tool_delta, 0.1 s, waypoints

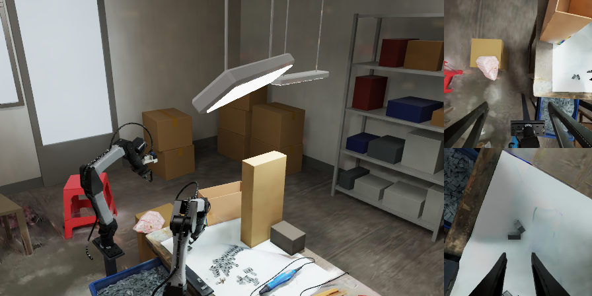R -149 1027 1427, -25 95 20, 45 -7 89, 39. L -417 793 1673, 34 89 30, 65 1 -76, 93. Camera 1089, 0 35 94, 100 0 0

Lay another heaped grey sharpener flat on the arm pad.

R502497506505500494501 L500500500
